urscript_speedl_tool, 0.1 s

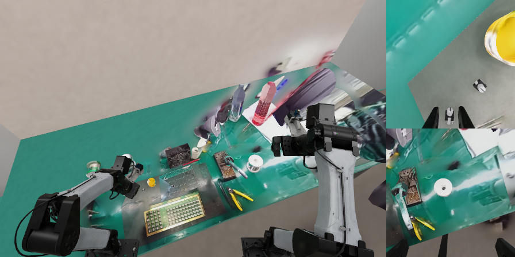R 324 559 376, 0 87 48, 100 0 1, 95. L -306 854 337, 6 98 17, 90 2 -43, 23. Camera 876, -2 76 65, 100 2 0

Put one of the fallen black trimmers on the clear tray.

speedl(in_tool([0.000, 0.000, 0.000, 0.00, 0.00, 0.00]), a=5) # right
rq_move(0) # right
speedl(in_tool([0.000, 0.000, 0.000, 0.02, 0.03, 0.00]), a=5) # left
rq_move(213) # left
